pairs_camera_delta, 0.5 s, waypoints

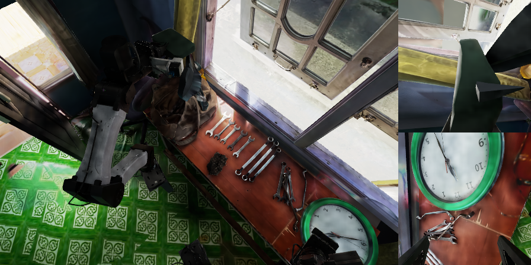R 357 359 624, 45 15 88, -52 85 12, 85. L -100 -263 614, 58 -66 49, 5 62 78, 27. Camera 851, 0 -41 -91

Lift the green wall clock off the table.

R: position x=+41 y=+35 z=+50 rotation rx=+10.8 ry=+7.5 rz=+32.0 grip=-1 | L: position x=-108 y=-92 z=+55 rotation rx=-1.1 ry=-3.9 rz=-7.2 grip=-27
